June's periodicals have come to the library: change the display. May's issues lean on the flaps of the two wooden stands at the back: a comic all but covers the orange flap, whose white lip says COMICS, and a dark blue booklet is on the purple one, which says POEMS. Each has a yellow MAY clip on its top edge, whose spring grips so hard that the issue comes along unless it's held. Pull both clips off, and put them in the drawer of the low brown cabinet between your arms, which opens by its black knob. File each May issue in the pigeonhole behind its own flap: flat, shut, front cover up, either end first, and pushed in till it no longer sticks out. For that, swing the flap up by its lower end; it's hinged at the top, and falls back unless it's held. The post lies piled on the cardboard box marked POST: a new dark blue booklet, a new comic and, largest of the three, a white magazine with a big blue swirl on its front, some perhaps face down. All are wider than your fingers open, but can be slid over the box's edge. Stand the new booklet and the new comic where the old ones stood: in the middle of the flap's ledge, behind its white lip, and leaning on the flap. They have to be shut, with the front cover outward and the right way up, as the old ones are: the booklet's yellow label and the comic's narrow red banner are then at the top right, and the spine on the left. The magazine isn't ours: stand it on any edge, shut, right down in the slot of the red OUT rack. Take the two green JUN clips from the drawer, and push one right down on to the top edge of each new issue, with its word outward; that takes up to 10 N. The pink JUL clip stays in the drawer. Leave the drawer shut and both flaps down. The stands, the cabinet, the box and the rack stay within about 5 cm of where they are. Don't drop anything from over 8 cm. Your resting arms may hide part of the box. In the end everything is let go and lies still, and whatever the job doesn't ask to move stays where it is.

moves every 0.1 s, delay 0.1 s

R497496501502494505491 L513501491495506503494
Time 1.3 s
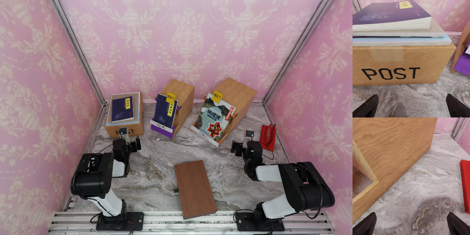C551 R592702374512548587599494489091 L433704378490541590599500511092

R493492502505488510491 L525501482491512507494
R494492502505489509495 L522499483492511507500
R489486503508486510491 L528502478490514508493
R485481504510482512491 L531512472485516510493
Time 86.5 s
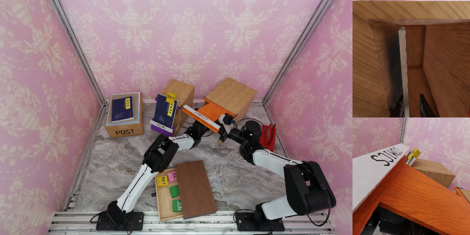C551 R540660376422510562558473577000 L561684409571502570502400500022

L500506501
L505506493499506502500
L510506485499510502500
L512507477499514502500
L513507472499517502500
L515506467500518502500
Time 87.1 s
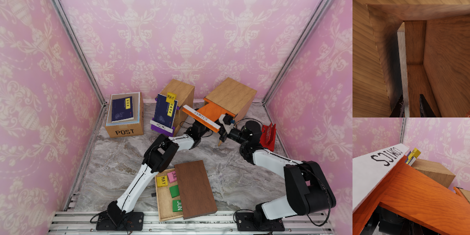C551 R540660376422510562558473577000 L562686406576501565502400500021

L517503464499520502500
L516502462499520503500
L516502460498520503500
L514502459498519503500
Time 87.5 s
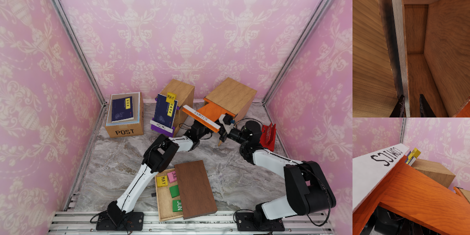C551 R540660376422510562558473577000 L564686400583500556501400499021

L513502459498518503500
L506500465498513503500
L497496475499508502500
L490491483500504501500
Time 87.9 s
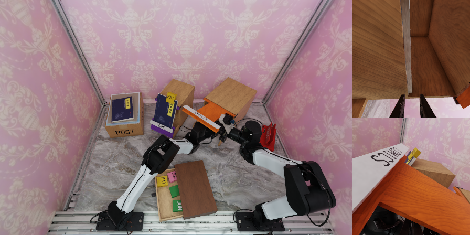C551 R540660376422510562558473577000 L567689390589503546504400500021

L489488488
L490488490500502500500
L490490490500501500500
L490493490
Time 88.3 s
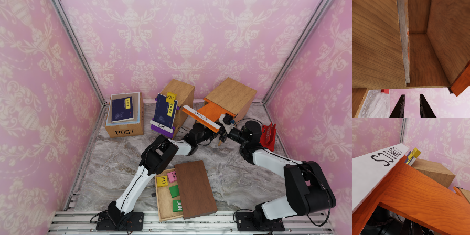C551 R540660376422510562558473577000 L565687388589502546503400499021

L490494492
L492494494
L494494495
L496494496
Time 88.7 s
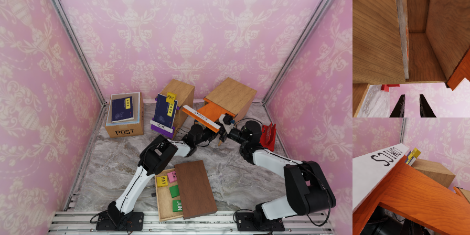C551 R540660376422510562558473577000 L563687386589502546502400499021

L496495497
L496496497
L496495497
L496495496
L497496496
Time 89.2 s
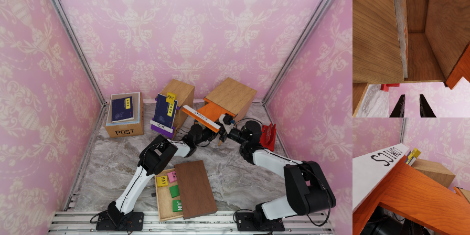C551 R540660376422510562558473577000 L563686386589501546502400499021

L498499497
L498502497
L498502497
L498502497
L498502497498501502500
L498502497
L498502497
L498502497
L498502497
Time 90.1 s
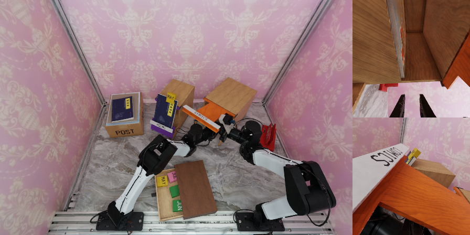C551 R540660376422510562558473577000 L563685386589501546502400499021

L498501498
L499502499
L500503499
L501505499
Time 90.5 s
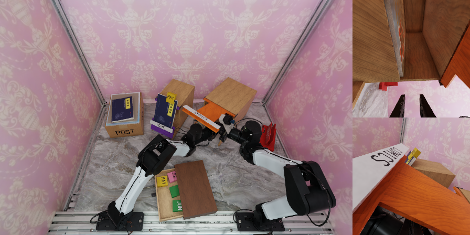C551 R540660376422510562558473577000 L562684386589501546502400499021

L500505499
L500504499
L501504499
L501504499
L496507510498494502489
L492509521497488503489
L493509519497489503494
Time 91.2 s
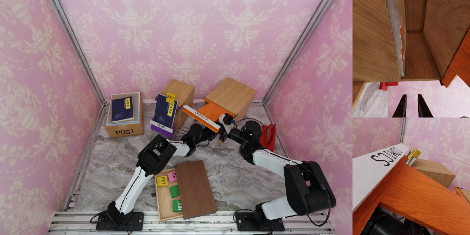C551 R540660376422510562558473577000 L562685387588503548503400500011

L492509524497487503489
L492508526498486503489
L491508527498485503500
L493512522498488503500
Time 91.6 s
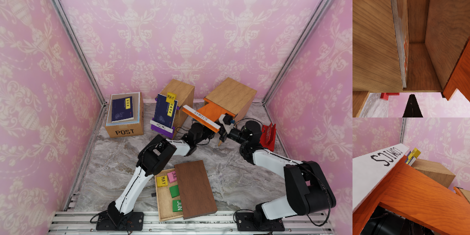C551 R540660376422510562558473577000 L560684392582504557504400502000

L493517520497489503500
L493519519497490504500
L494521518497491504500
L494523517497492504500
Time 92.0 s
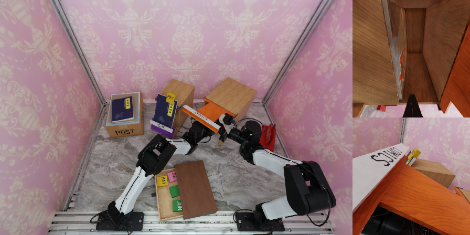C551 R540660376422510562558473577000 L559683396577504564504400502000

L494526517496492504500
L495528517496492504500
L495530517496492505500
L495530514496494505500
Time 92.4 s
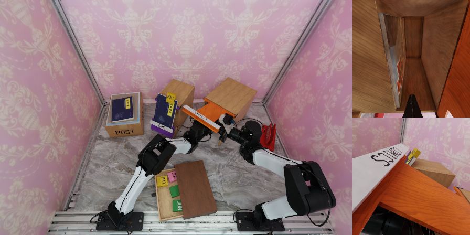C551 R540660376422510562558473577000 L558682399573504568504400502000

L496530511496495504500
L497528509496497504500
L498528508496497504500
L498527508497498504500
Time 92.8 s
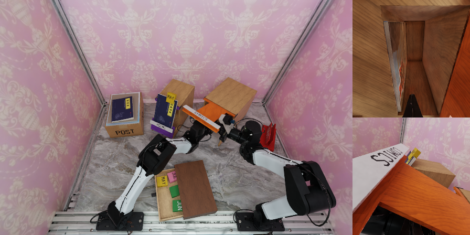C551 R540660376422510562558473577000 L557683399572505569504400503000

L498527508497498504500
L498526508497498503500
L498526508497498503500
L498526508497498504500
L498526508497498503500
L498526508497498503500
L498526508497498503500
L498526508497498503500
L498526508497498503500
L498524506497498503500
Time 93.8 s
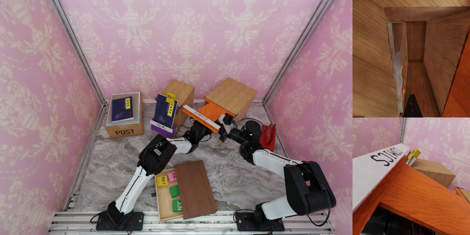C551 R540660376422510562558473577000 L557686400571507570505400504000

L498515504498498502500
L500503502
L501497501
L501497500
